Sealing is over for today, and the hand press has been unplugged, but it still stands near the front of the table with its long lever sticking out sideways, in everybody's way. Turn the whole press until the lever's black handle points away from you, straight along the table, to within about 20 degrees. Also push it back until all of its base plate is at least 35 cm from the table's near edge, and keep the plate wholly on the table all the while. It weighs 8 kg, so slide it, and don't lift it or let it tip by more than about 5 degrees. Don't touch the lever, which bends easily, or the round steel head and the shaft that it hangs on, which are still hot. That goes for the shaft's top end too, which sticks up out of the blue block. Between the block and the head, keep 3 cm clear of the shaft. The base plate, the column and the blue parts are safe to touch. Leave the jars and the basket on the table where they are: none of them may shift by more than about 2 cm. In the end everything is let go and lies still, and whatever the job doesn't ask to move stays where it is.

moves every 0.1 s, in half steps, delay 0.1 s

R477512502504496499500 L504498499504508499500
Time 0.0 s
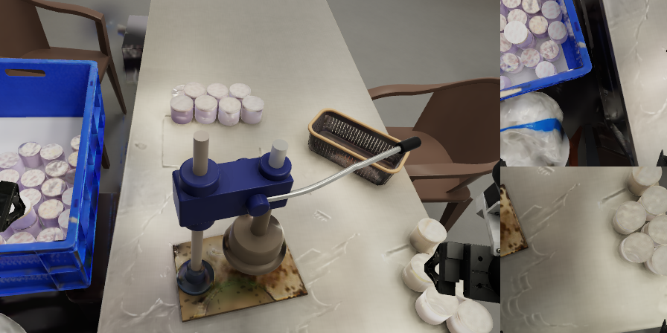C549 R589619310504588548599501490092 L420621329506588546599500487092

R456524503509492498500 L509498498509516498500
R435532502513490499495 L515496498513526497500
R430530500516494500495 L522490495517530496500
R432528499516496500500 L526486494520534495500
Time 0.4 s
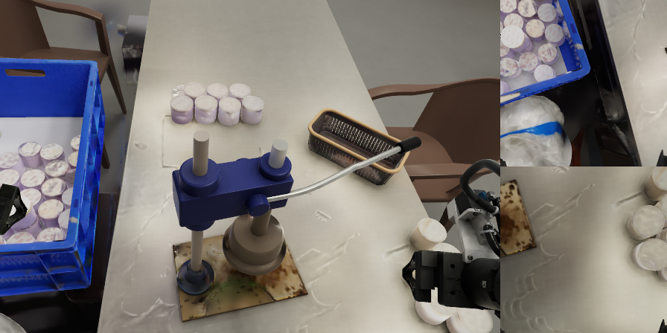C549 R581625311501586551600500498089 L421622330509588548598500481092

R434532499516500500500 L531486493520534493500
R435534502516502500500 L534488494519536490500
R440534501516504502500 L536488495519534490500
R442534501516504502494 L540486496521536489500
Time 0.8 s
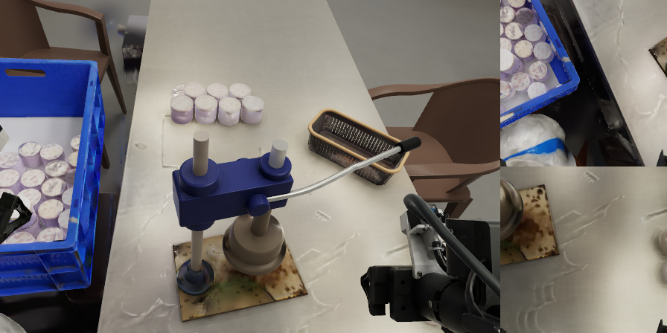C549 R567632312497581558600499506088 L424621330518583552595500467092

R442534501516506502494 L542486496521536489500
R444534502516506500500 L543486495521534489500
R444534502518508501500 L545486495522534487500
R445534504520510501500 L547486494522534485500
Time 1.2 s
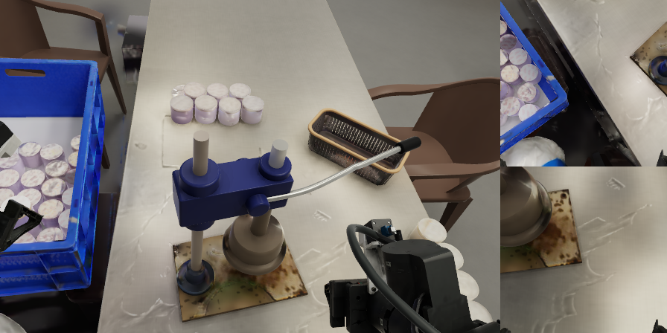C549 R555639312494577564599499511082 L429621330529578556589500453092

R447532505520510503500 L547486494521534485500
R449532505520512503494 L549486494521532485500
R447534505520512503494 L551486495521532483500
R449536505518514503500 L553486493521532483500
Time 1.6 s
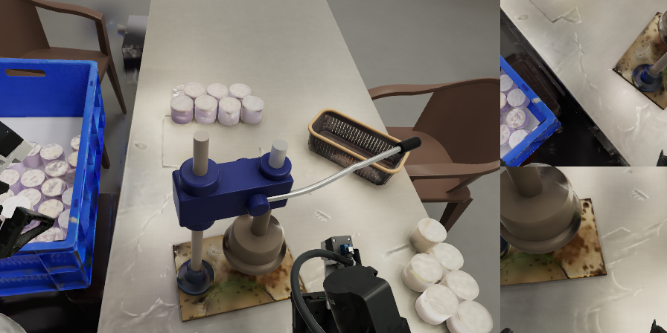C549 R542646313492570571599498513078 L435620331541571557581500442092

R449540505518514501500 L556484492520534480500
R447538507518514501500 L560484491520534480500
R449536505518514503500 L563484489520534480500
R451538506520516503495 L563484487520534478500
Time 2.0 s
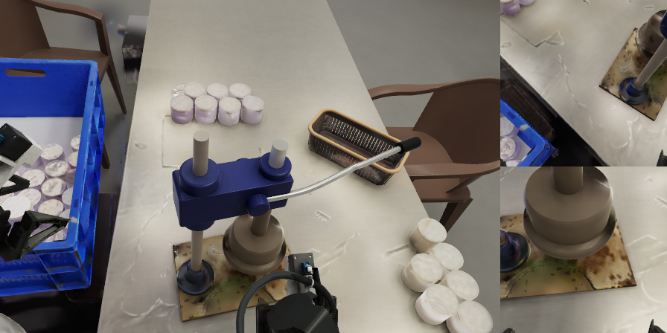C549 R530653313492563577599498513077 L441620332553562557573499432092

R450538503522516504495 L563484487518534478500
R450540503520516501500 L564484486516534477500
R450540503520516501500 L564484486517534475500
R450538503522518502500 L564484486515532475500
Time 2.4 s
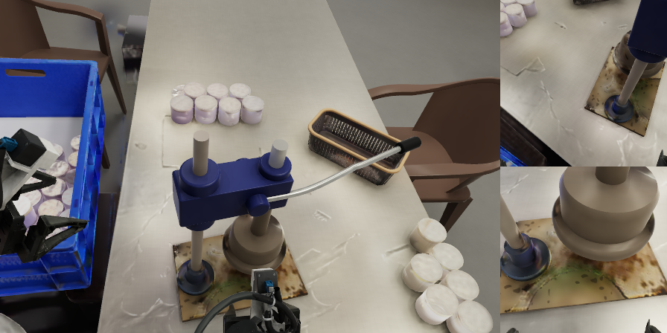C549 R518661313493556583599498511073 L449619333566552554563500423092

R452536502522518502500 L563486481513532474500
R451536504522518502500 L565486482511530474500
R447534507526518503500 L565486482509530471500
R442526510528518505500 L563486479507530473500
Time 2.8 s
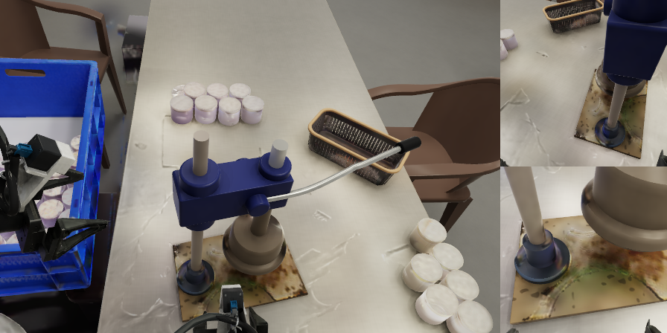C549 R508671312497548588600495506073 L457619334578540549552503415092

R441516520528518505494 L563488481503528472500
R447504528527518507494 L559490486501526473500
R455498530525518508500 L552498489496522476500
R462496525521516506500 L544504491493518480500
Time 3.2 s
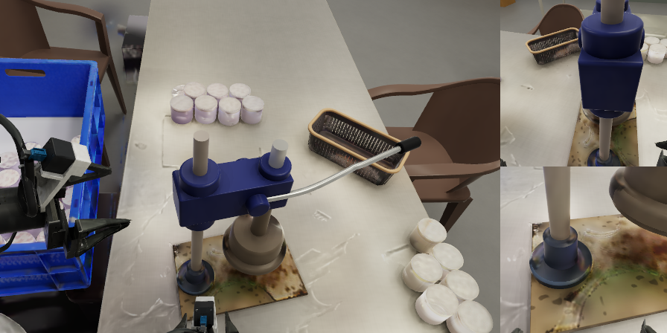C549 R499678315502538592600494501068 L466616335587527542542505409092

R468492521519512505500 L535506491490516483500
R472490520517510506500 L529504491489514487500
R477490519514510504500 L527504492492514490500
R478490519512508501500 L525504492494512490500
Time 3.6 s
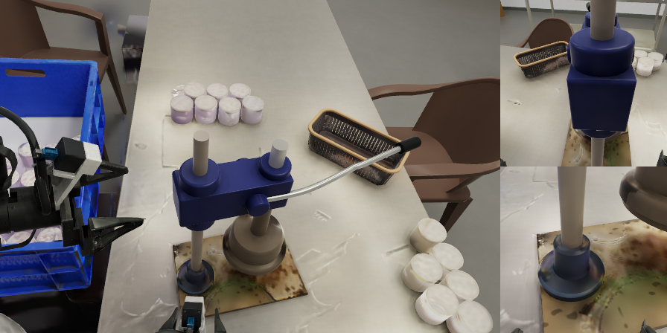C549 R495680317506532595600496495068 L471616336591520537537502407092

R480488520512508503500 L523504491494512490500
R482488520510508503500 L521506491494510492500
R480490520510506501500 L520506493494510492500
R481490518510506503500 L518506492496510493500
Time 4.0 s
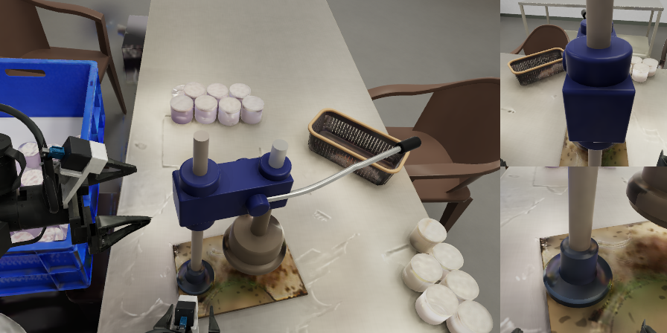C549 R493681319507529595600497493068 L474616336592517535535502406092

R488490513506506500500 L515506491495508495500
R493486513506506502500 L511506488495508497500
R493484511506504502500 L509504490497508497500
R496486509506504502500 L507502489497506497500
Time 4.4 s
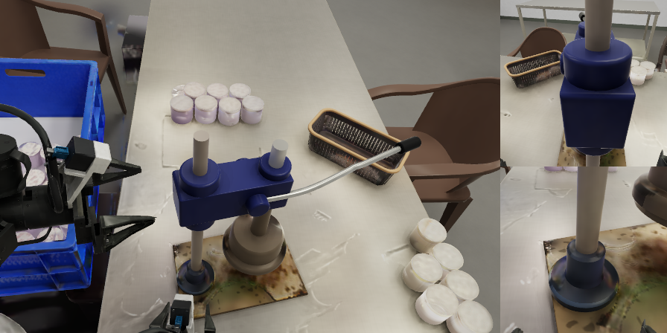C549 R491681320508528596600496493068 L475617337593516534534500406092

R496488509506504502500 L507502489497506497500
R496488509505504503500 L507502489497506497500
R496490509 L506500491498506499500
R498492506 L503500495
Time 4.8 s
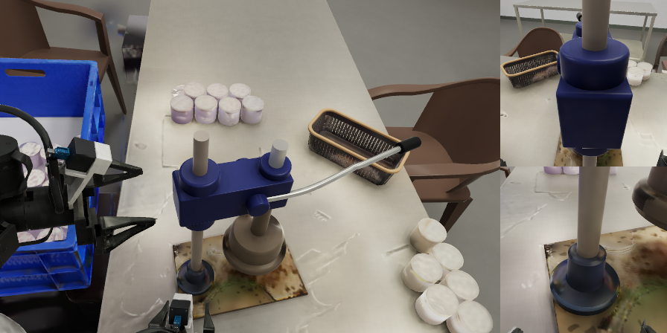C549 R491680320508526596600497492068 L476617336593515532533499405092

R501496504
hold
hold
hold
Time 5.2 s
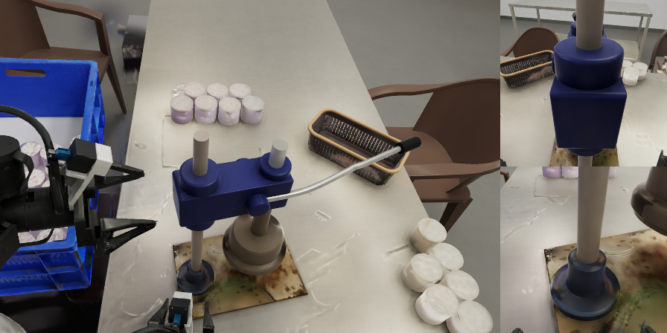C549 R491680321509525596600497491068 L476617335594515530531498405092

L499496502
L499494502
L499494502
L499494502
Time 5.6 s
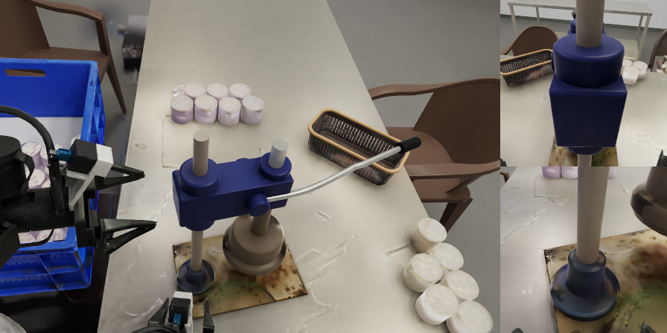C549 R491680321509525596600498491068 L476618335594516530531497405092

L500494500
R501506521507502498500 L519496505
R504514542513502497500 L541498511502500499500
R514526559513502489500 L557500519502498499495
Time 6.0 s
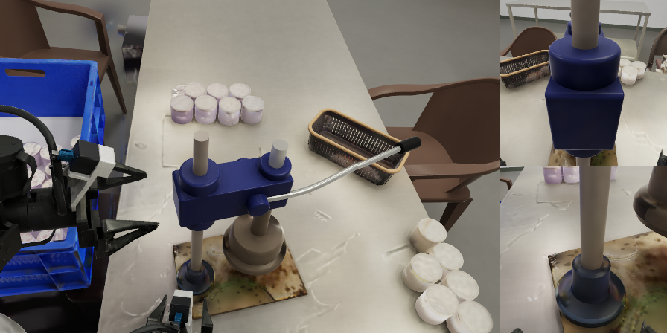C549 R490679323509522597599504490068 L478617335595515529529499404092

R520534559510500478500 L558504525498494499495
R514530541505498474500 L541504525496492499500
R504528534498494477493 L532502527498490499500
R492518531496492484493 L529498524498490499500
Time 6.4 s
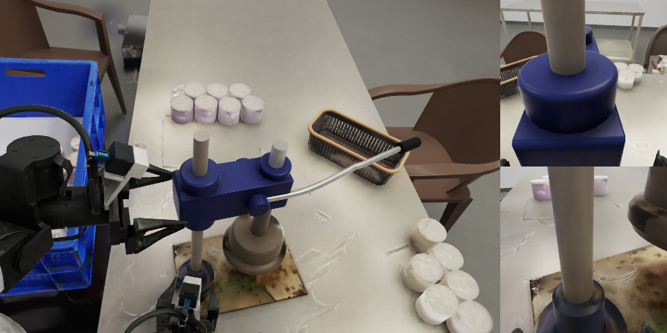C549 R494683333513514598599502486066 L488618336595515526526500404087

R490512530498492491500 L527498522498492499500
R491512527499492496500 L524496521498492499500
R493514521497492495500 L518496519499492498500
R492512514497492495500 L512496516501492498500
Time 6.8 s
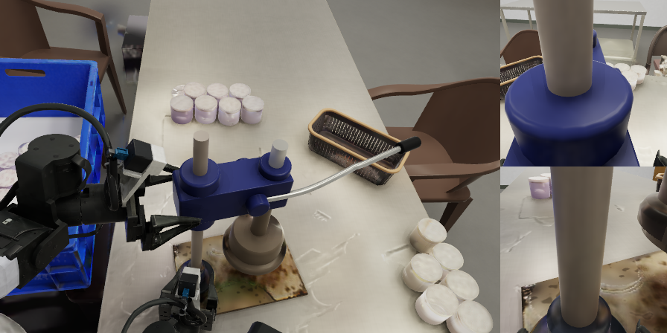C549 R494684338514513598599499486061 L493619338595515527527500404087

R490510514499492498500 L511496515498492499494
R490510514499494498500 L512496516498492499494
R492512514497494497500 L514496516499494498500
R493510513496494499500 L512498516498494499500
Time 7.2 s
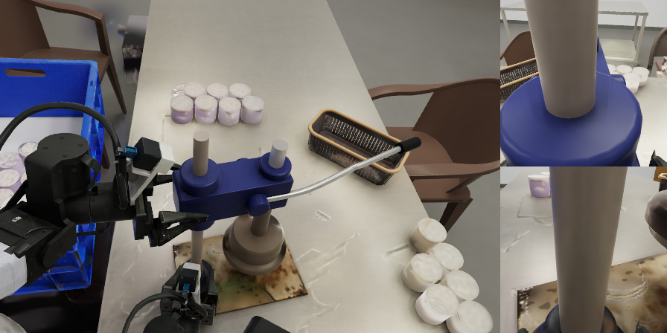C549 R494685341514513598599498487061 L495619339595515527527500404082

R492508508498494499494 L507498514498494499500
R491510504497492497494 L501496511501494498500
R492510500497492497500 L500496508499494498500
R492506500498494499500 L500498508498494499500
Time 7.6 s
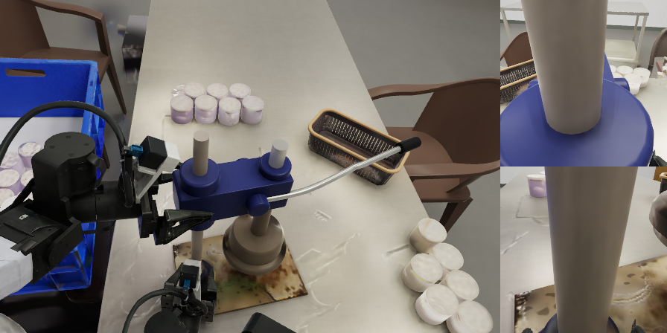C549 R494686342513513598599498487056 L497619340595515527528501404082

R492506498498494499500 L498500508498494499500
R492506498498494499500 L498500506
R494506498 L499500504498496499494
R497504497 L499500502500498500494
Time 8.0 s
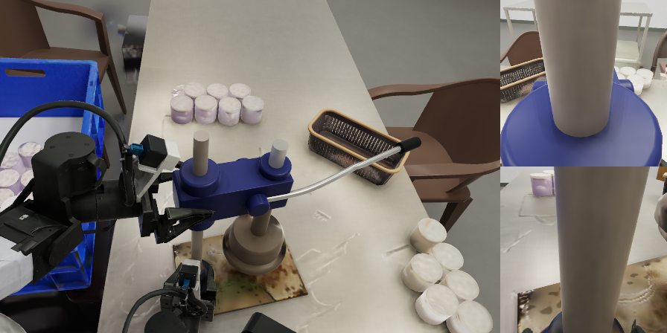C549 R493686342512514598599498488056 L496619341594515529530500405081

R499504498
R501504498
hold
R502504499
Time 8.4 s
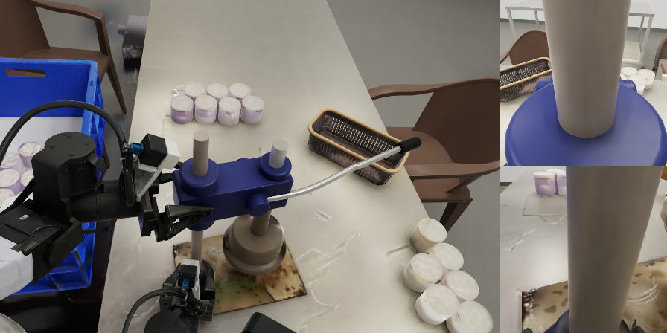C549 R493686342511514598599498490056 L496619341594515530530500405077

R502502499499500498460 L501500498500500500460
R502502499499500498460 L501500498500500500460
R497506497497496495460 L498500499500500500460
R497506497497496495460 L498500499500500500460
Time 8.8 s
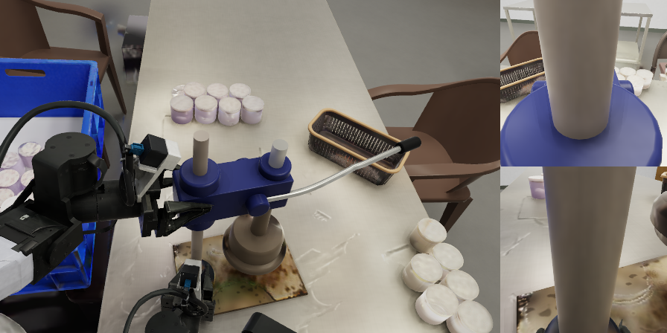C549 R494685342513513598599499487040 L497619341594515529530499404061

R497506497497496495460 L498500499500500500460
R497506497497496495490
R497506497
R497506497
R496504499
R496504499
R496504499
R496504499
R496504499
R496504499
R496504499
R496504499
R496504499
R496504499
R496502499
R497502503 L498500508500492500490
R498502508 L494498515500484500490
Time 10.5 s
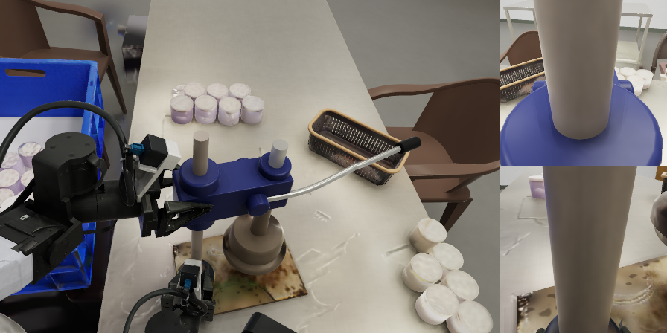C549 R494685342513513598599499487040 L497619341594515529530499404061

R498502506499494498490 L491498518500476500490
R500502506499490498490 L491498520500468500490
R503502503499484498490 L491498520500462500490
R506502500501482498490 L490498522500458500490
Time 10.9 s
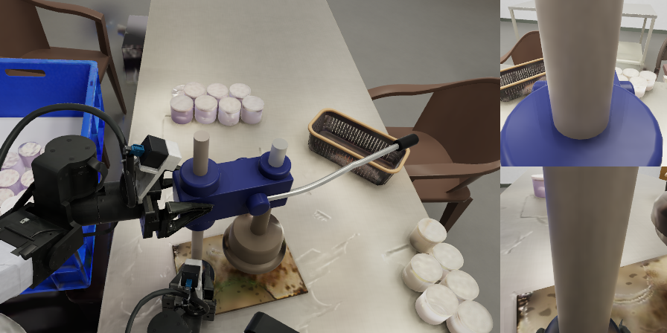C549 R494685342510514599600499490040 L497619341593515533533499406061

R512504495501480498490 L493498519500454500490
R517504492501478498490 L496498515500452500490
R523502491499476498490 L499496512500450500490
R527502492499476498490 L501494513500450500490
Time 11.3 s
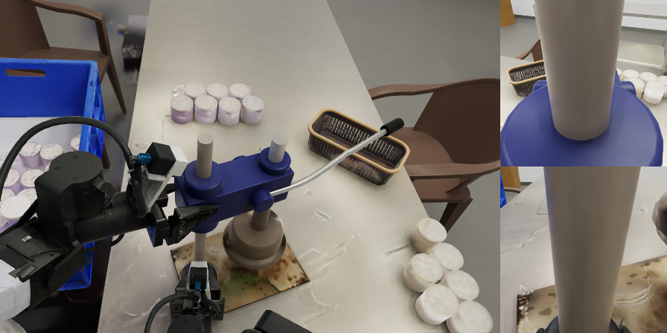C549 R495685341496514599600499504040 L498619340588515545546499411061

R534500496501478498490 L504494516500448500490
R537498499501478498490 L506492516502448501490
R540496506500480500490 L507490520502450499490
R541494511502482501490 L506488526502452499490
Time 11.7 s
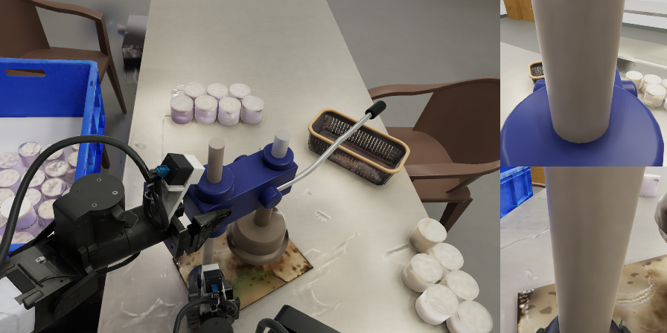C549 R499686339479515597598498521040 L502619339578516560561500421061

R543492519502486501490 L506488533502456499490
R545492526502488501490 L509486537502458499490
R546490530501492502490 L512486540502460499490
R547490533503494503490 L514484543502462499490
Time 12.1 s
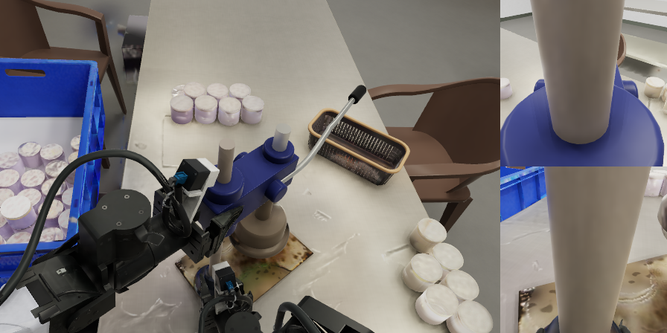C549 R501686340464517592593498537040 L505619339568516571572500431061

R549490535503498503490 L514484543502466499490
R548490537503498505490 L514486543504468499490
R550492538503502505490 L514486541504470499490
R550492540503504505490 L514486541504472499490
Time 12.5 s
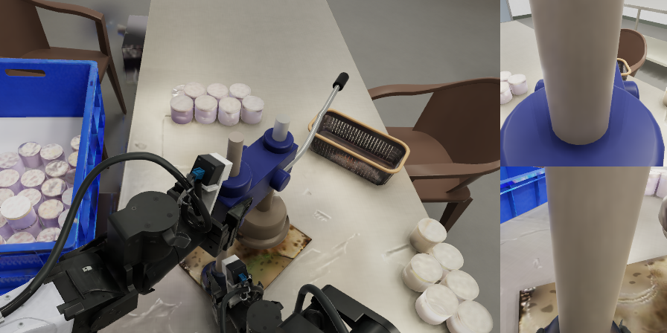C549 R504686342453517586588498548040 L507619343559517579581499441061

R549492544503506505490 L514486541504474499490
R548492546503506505490 L516486543506476502490
R548490547503506505490 L516486541506476500490
R545490551503506505490 L516486543506478502490
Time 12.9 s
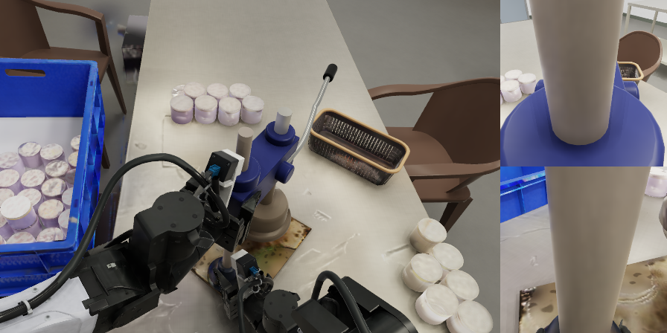C549 R507686344445517582583498556040 L511619346551517584585499448061

R542490552502508507490 L513486545506478502490
R540488554504508507490 L511486546506478502490
R537490555502508507490 L509486546506478502490
R537490557502508507490 L508486548506478502490
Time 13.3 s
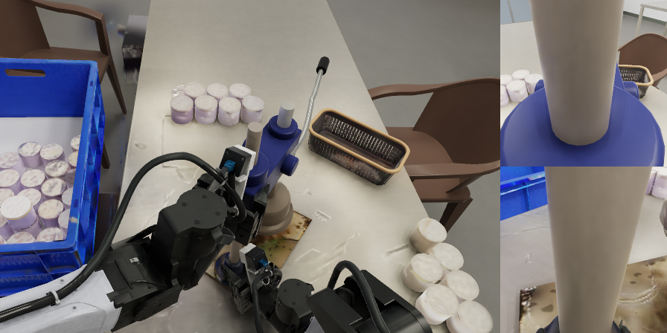C549 R510686347439518577578498562040 L514619349545517588589499454061

R534490559502508507490 L506486549506478502490
R534490560502508507490 L506484549506478502490
R531490562502510507490 L503484550506478502490
R530490561502510509490 L503484550506478502490
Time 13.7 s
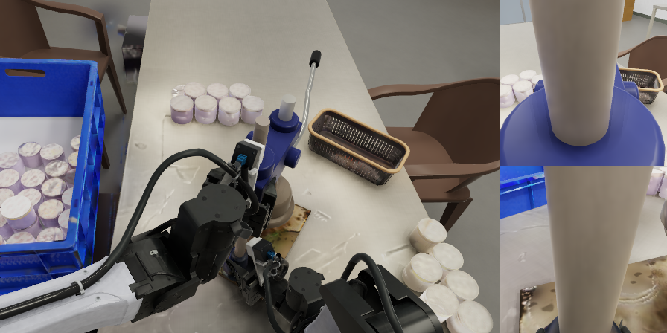C549 R513686350434518573574498567040 L516619353540517590592499460061

R529490563502510509490 L502484550506478502490
R527490563502510509490 L502484550506480502490
R527490565502510509490 L501484552506480502490
R527490565502510509490 L499484551506480502490
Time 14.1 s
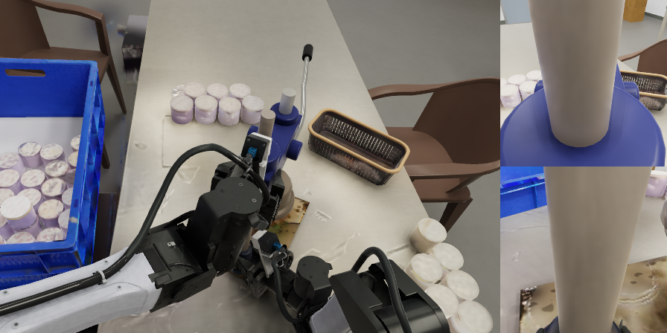C549 R515686354430518569570498572040 L518619356534517593594499466061

R524490566502512509490 L499484553506480502490
R524490566500512508490 L499484553506480502490
R522490568500512508490 L499486553506482502490
R522492568500512508490 L496486555506482502490
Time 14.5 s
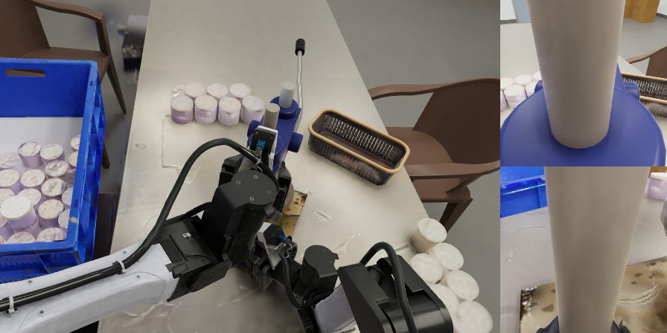C549 R517686358426517564565498576040 L520619360528517594596499472061

R520494567500514508490 L496488555506482502490
R520496567500514506490 L497490553506482502490
R519496561498516506490 L492490546506484502490
R518496558498518506490 L493492544506484502490
